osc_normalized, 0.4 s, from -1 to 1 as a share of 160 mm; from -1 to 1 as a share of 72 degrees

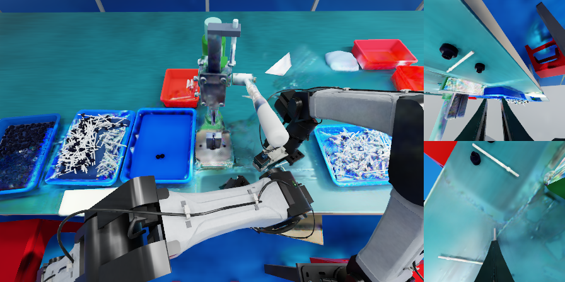R 299 -181 14, -25 27 -93, 82 57 -5, 1. L 202 -17 54, 43 45 -78, -77 63 -6, 24. Camera 51 1 580, 51 0 -86, 0 -100 0

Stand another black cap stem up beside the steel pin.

[0.036, 0.037, 0.224, 0.014, -0.078, -0.065, 1.00, 0.142, 0.472, 0.012, -0.251, 0.096, 0.359, 0.22]
